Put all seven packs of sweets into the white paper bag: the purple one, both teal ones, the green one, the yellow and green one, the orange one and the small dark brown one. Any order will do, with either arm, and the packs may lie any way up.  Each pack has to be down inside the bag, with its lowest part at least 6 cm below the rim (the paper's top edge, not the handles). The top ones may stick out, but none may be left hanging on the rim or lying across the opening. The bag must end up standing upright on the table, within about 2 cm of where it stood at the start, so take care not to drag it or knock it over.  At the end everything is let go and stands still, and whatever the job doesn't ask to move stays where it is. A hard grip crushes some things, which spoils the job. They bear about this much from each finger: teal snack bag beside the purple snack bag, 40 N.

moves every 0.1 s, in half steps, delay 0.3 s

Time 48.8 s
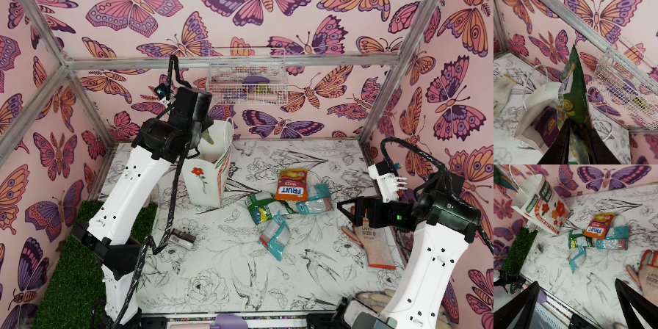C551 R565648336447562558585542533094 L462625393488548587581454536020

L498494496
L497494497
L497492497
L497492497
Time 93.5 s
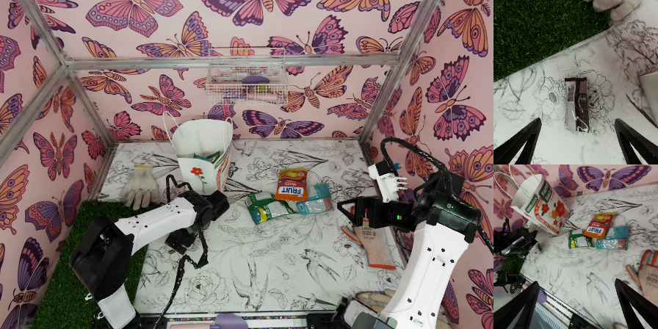C551 R565648336447562558585542533094 L445707343455586522544501590093

hold
L499522501499502499495
L496544502499502499495
L497542503500502500490
L503544511503502497490
L508538515505502494490
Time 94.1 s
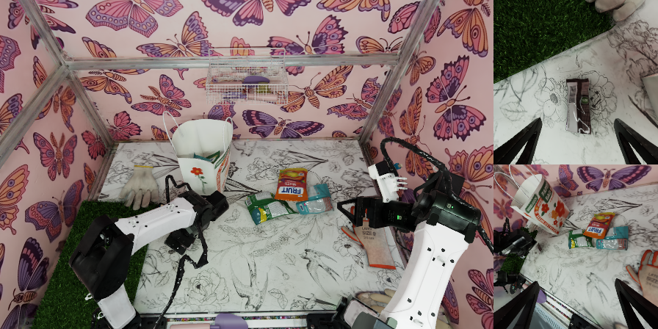C551 R565648336447562558585542533094 L443711342453586520544503590087

L506538517505502494490
L505532515504502496490
L509528517504504496494
L508524515504504496500
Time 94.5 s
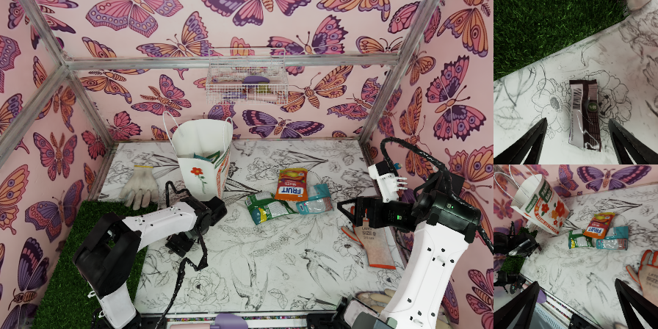C551 R565648336447562558585542533094 L442716341453586519543504590074

L506522514504504496500
L505522513504504496500
L508520512503504497500
L508520512
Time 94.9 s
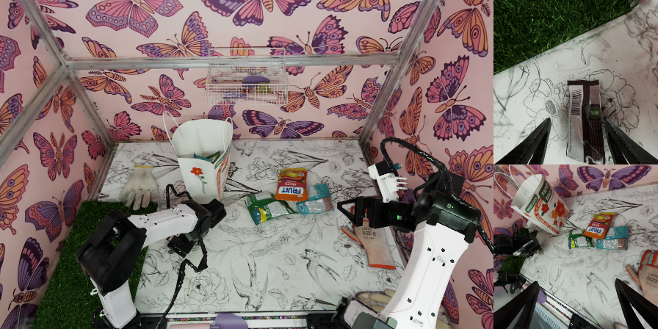C551 R565648336447562558585542533094 L442720342453586520543503590068

L508516512
L506510511
L507506510
L507504510
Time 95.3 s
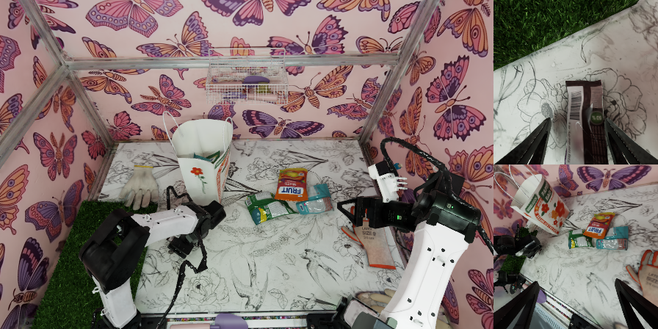C551 R565648336447562558585542533094 L442723343453586520543503590068

L506502508
L504502507
L503502506
L503502503
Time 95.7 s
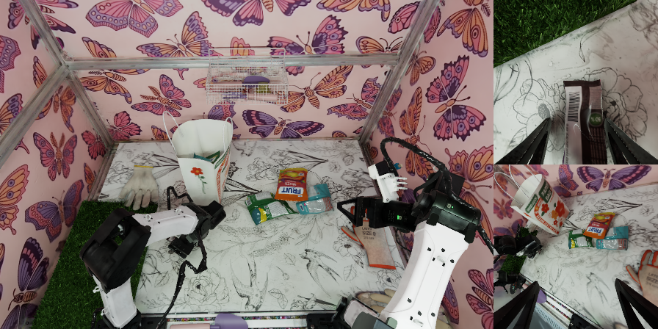C551 R565648336447562558585542533094 L442723343454586521544502590068

hold
hold
L500506500
L500510500
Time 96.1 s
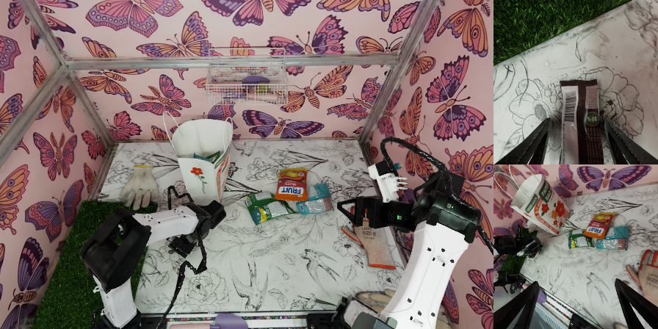C551 R565648336447562558585542533094 L443723344455586522545501589068

L500510500
L500508497
L500508497
L500508494
L500508494
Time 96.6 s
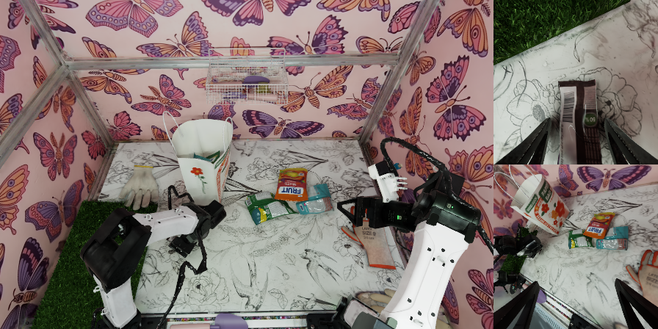C551 R565648336447562558585542533094 L443723344454586522545500589068

L500508494
L500508494
L500508494
L500508494499498499495
L500508494499498499495
L501508493496498499492
L501508493497498497492
L501508493497498497492
L503508491497498497492
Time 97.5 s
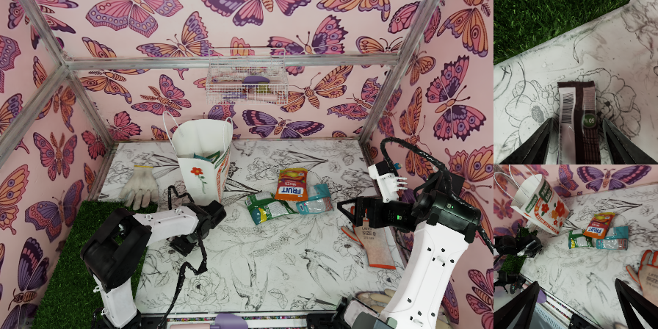C551 R565648336447562558585542533094 L442723345454586523545500589061

L504508493496498496492
L504508493496498496492
L504508493496498496492
L505508491496498496492
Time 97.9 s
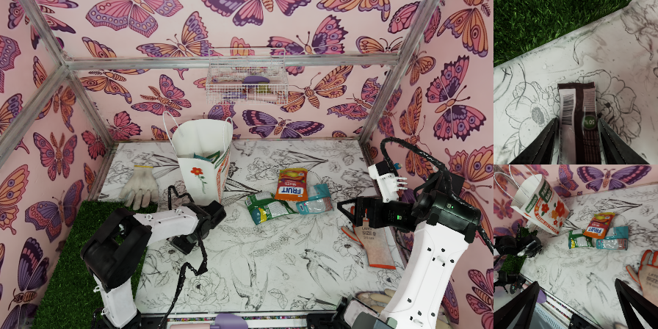C551 R565648336447562558585542533094 L442723345453585524545500589049

L505508491496498496492
L505508491496498496492
L505508491496498496492
L505508491496498496492
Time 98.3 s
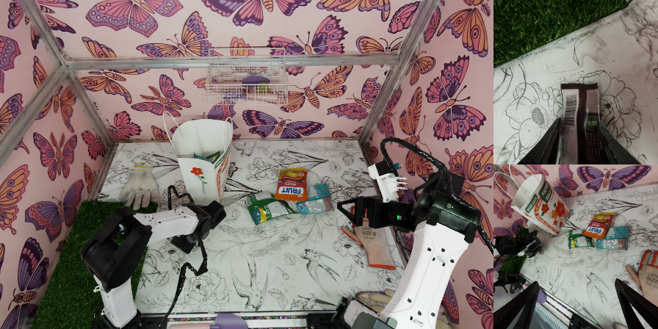C551 R565648336447562558585542533094 L442723345453585524545500589041

L505508491496498496495
L505508491496498496506
L507492490494504497500
L507476487493510502500
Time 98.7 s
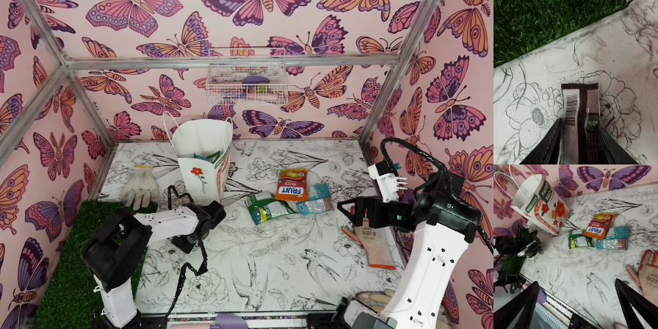C551 R565648336447562558585542533094 L442723345453585524545500589040

L507450484489518506500
L506424481488526510500
L505386486488536516500
L507354498495544517500
L504334507498548520500
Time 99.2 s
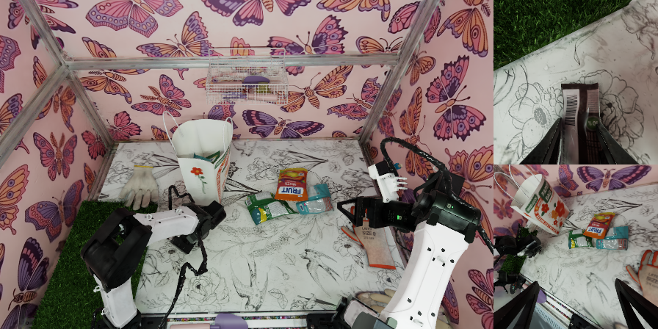C551 R565648336447562558585542533094 L441723343452585521549506587041

L496330507500552527500
L488330510498554531500
L483328512500554533500
L482326519503556532500
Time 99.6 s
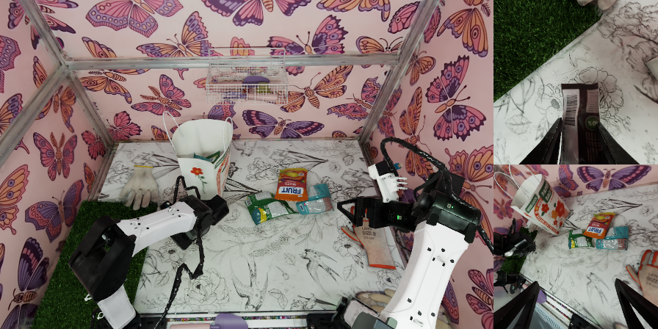C551 R565648336447562558585542533094 L446703343454584527567513573041

L482324522504556531500
L483324525507558531500
L481326529507558531500
L480330533508558529500
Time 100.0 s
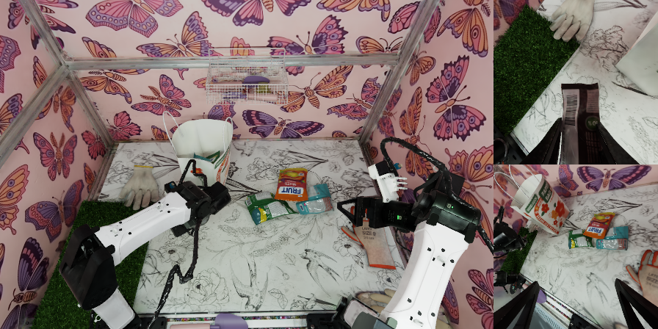C551 R565648336447562558585542533094 L447685346454582535580521557041

L480334536510558528500
L480342545511558526500
L481350550511556526500
L485364560512556525500
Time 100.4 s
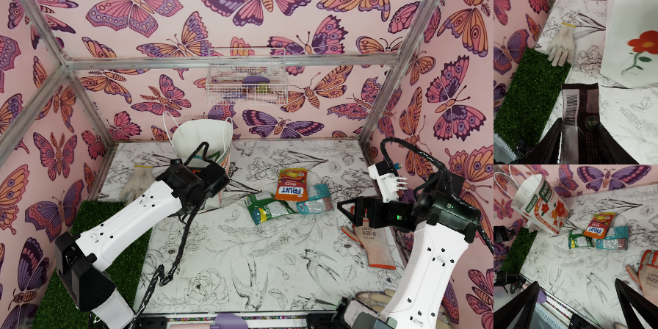C551 R565648336447562558585542533094 L449663353461578548592528529041

L493378570512556525500
L501394578512558519500
L514400587516558512500
L523414590517558502500
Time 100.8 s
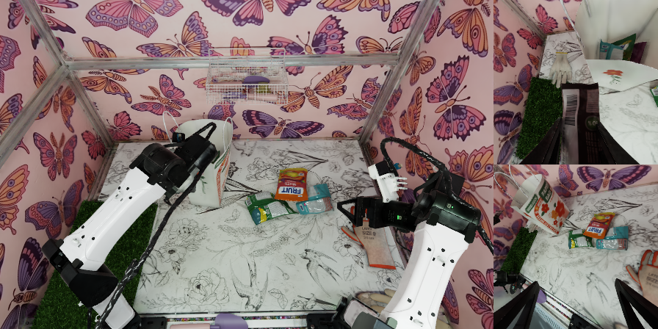C551 R565648336447562558585542533094 L448648361467575557593535508041

L530424591520556496500
L529434571520546494500
L537448572521542487500
L544456576520542478500
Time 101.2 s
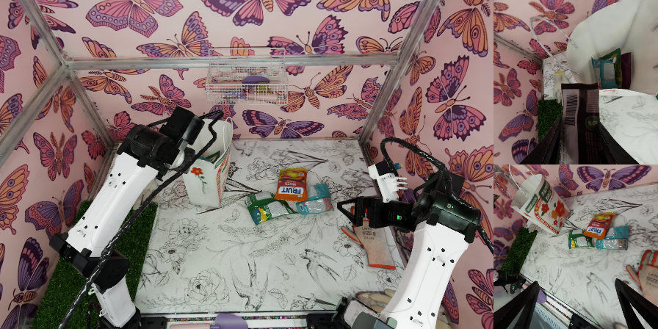C551 R565648336447562558585542533094 L449642376481575563591538482041

L538454568522536477500
L541462568520528475500
L545464561522522477500
L546462556522518477500
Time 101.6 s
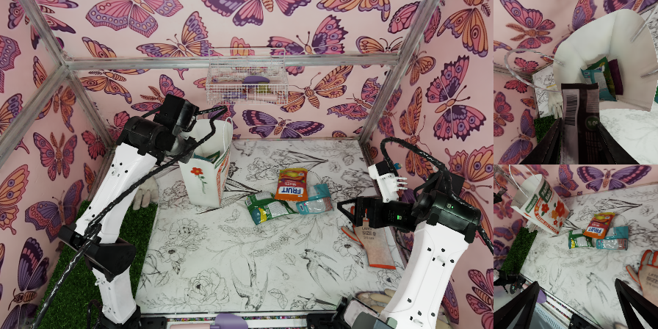C551 R565648336447562558585542533094 L452645384495578563589533467041

L539462552522514479500
L530454544523508481500
L524446539525506485500
L520440535526504486500
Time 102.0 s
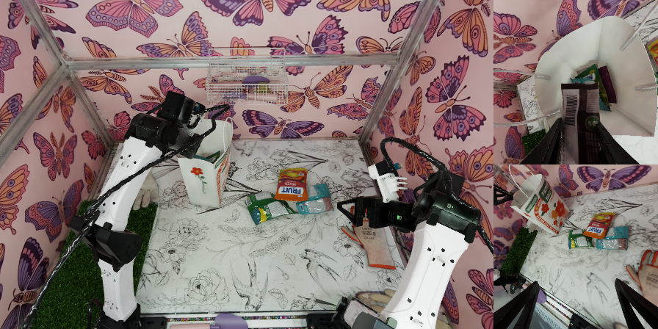C551 R565648336447562558585542533094 L458653392506581559587524458041

L517438532526502486500
L514438529525500488500
L512438531525500488500
L512440531525500488500
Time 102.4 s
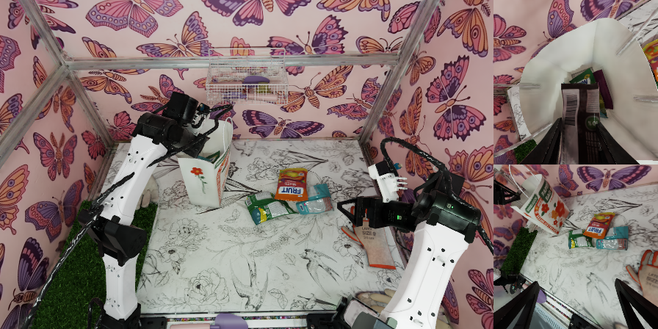C551 R565648336447562558585542533094 L460655394509581558587521456041

L511442526524500489500
L508438524525500491500
L508434521526498489500
L506430520528498490500
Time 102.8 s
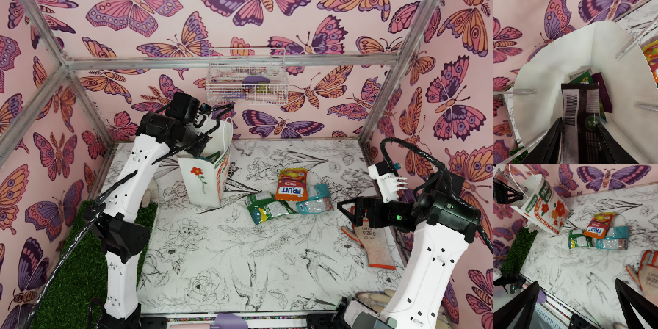C551 R565648336447562558585542533094 L461657396511582557587520455041

L505430518525498491500
L505432515525498491500
L503432514525498491500
L502438513522498491500
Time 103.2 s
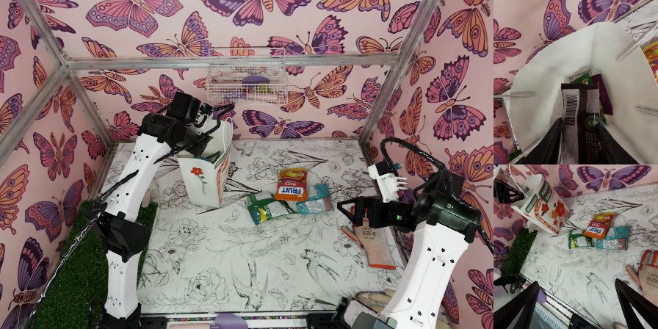C551 R565648336447562558585542533094 L462657397511581558587520455041

L500444506520498494500
L497450500515498495500
L497456497511498497500
L496470496507498498500
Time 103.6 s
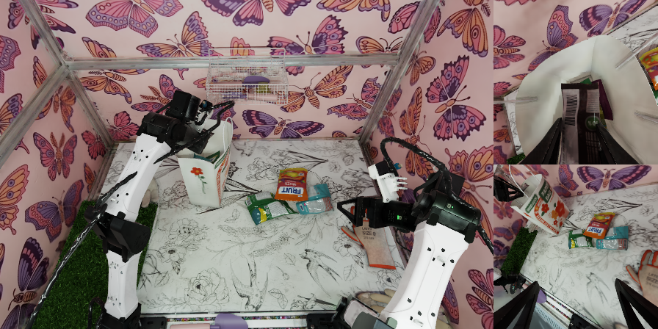C551 R565648336447562558585542533094 L463653399513577562588520456041

L497490497
L497512497
L499518499494500503500
L499520499494500503500
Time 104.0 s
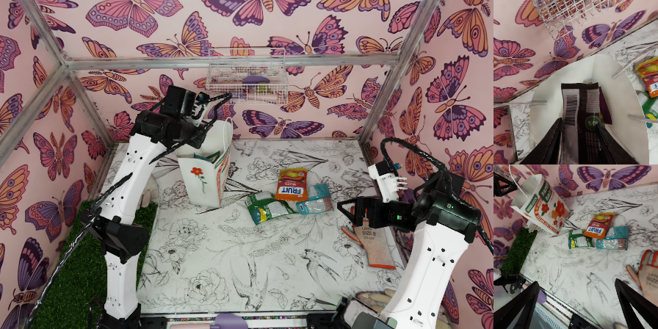C551 R565648336447562558585542533094 L462646399515572568588521458041

L499520499494500503500
L499518499494500503500
L501510499
L501506499
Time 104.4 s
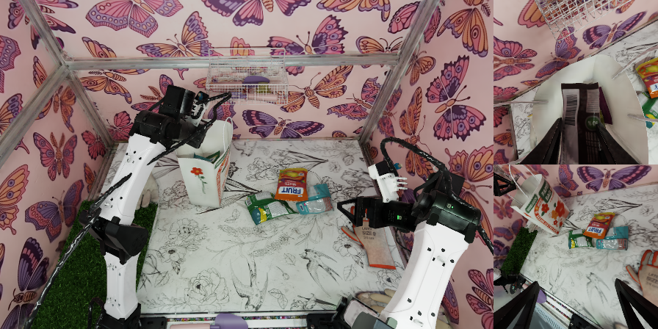C551 R565648336447562558585542533094 L462647399514573567588521458041

L500506500
L501504501
L501504501
L501504501
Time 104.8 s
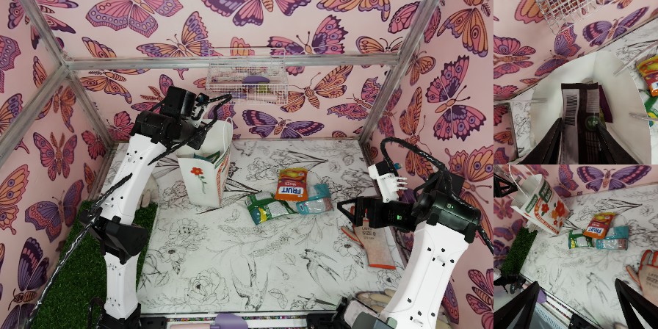C551 R565648336447562558585542533094 L462648399514574566588521458041

L503502503
L503502503
L509524514498496496500
L517548526494490492500
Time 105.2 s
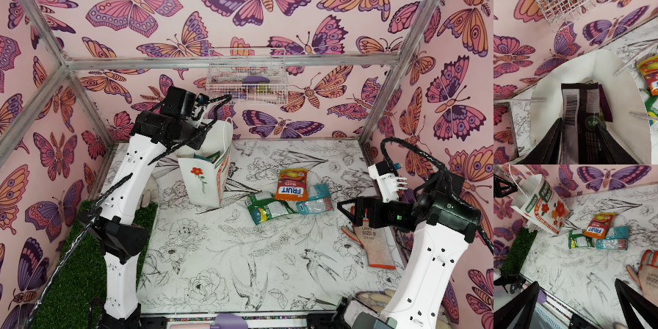C551 R565648336447562558585542533094 L462648399513574566588521458041

L524570539491484489500
L529582548491482486500
L530582547491484489500
L530574539493490490500
L526556527496496493500
L522542520497500494500
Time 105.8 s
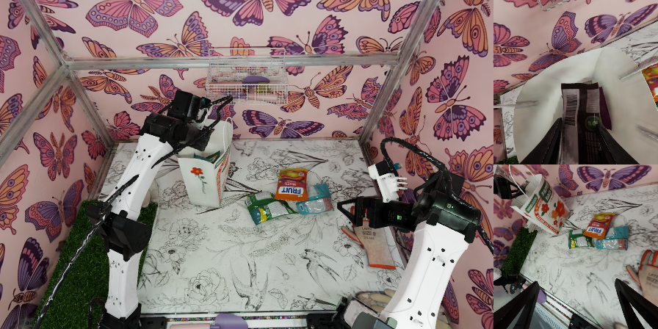C551 R565648336447562558585542533094 L465660404512578562592514465041

L519536515497504494500
L519538512496508496500
L519542509494510497500
L519542506494512497500
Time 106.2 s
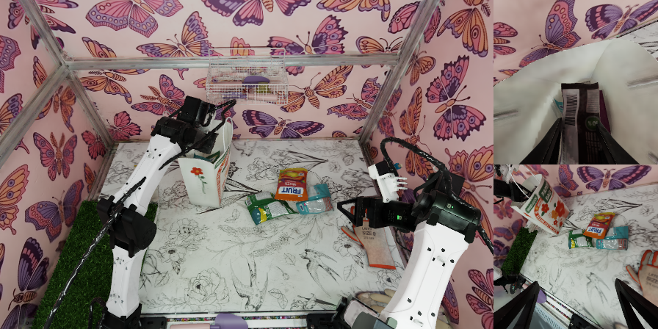C551 R565648336447562558585542533094 L466665406512578561593513466041

L519540506494516497500
L516540507493518499500
L516532507494518497500
L512532508494518497500
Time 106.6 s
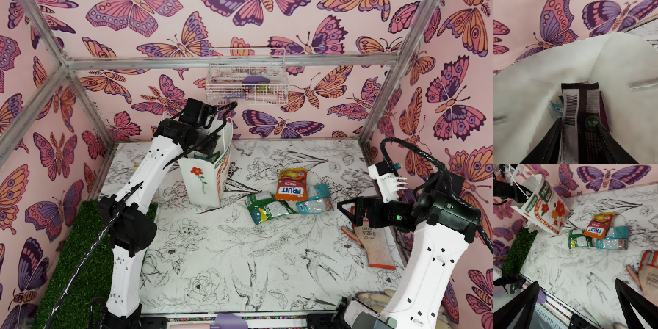C551 R565648336447562558585542533094 L468669406514580559592511463041

L506532508493518499500
L504532507493518499500
L504532507493516499500
L504526504493516499500
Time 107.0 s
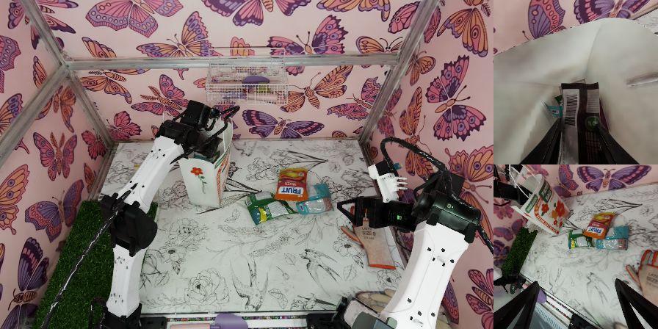C551 R565648336447562558585542533094 L469671406518581556590510457040

L504524504493516499500
L503522503493516499500
L501520501493516499500
L500518500491516497500
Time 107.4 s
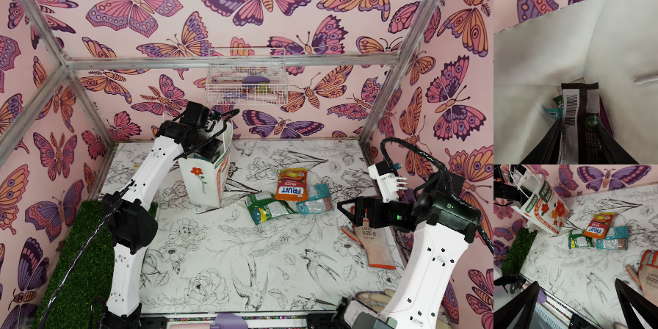C551 R565648336447562558585542533094 L469674407520582553587510452040

L500518500491518497500
L501520499491518497500
L501524496491518497500
L503524494491518497500
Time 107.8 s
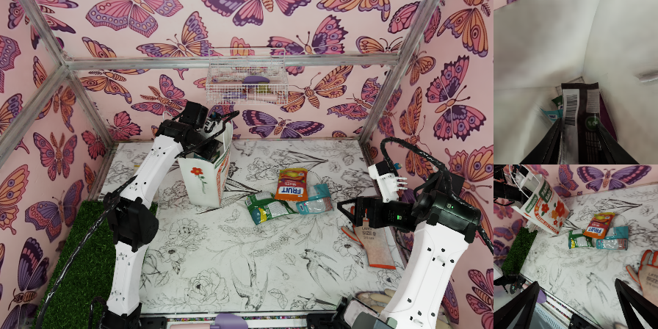C551 R565648336447562558585542533094 L468676408523583550584509447040

L504522496491518497500
L501524496490518496500
L503522497491514497500
L503518494493512496500
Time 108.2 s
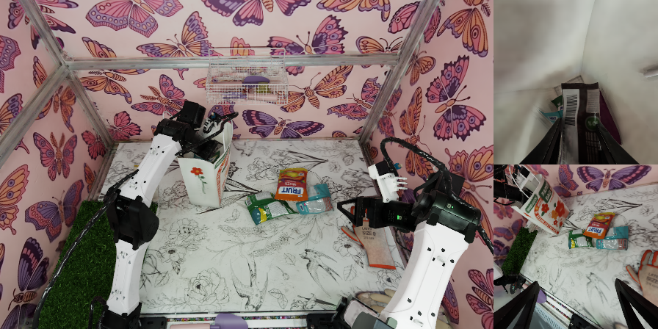C551 R565648336447562558585542533094 L468677408526584547581507442040

L504512496494508497500
L505510494496508496500
L504510496496506496500
L504510496496506496500
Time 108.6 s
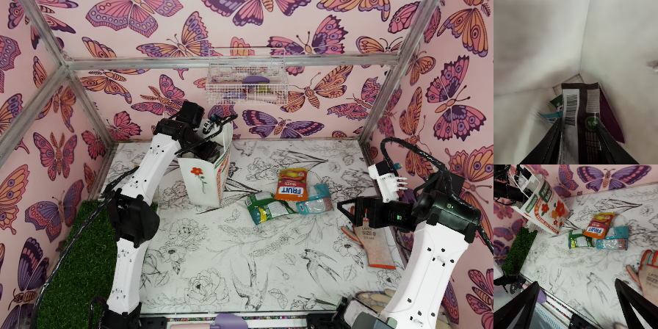C551 R565648336447562558585542533094 L468678408527585545580507440040

L503510497496504496500
L501510499
L501510499
L501510499
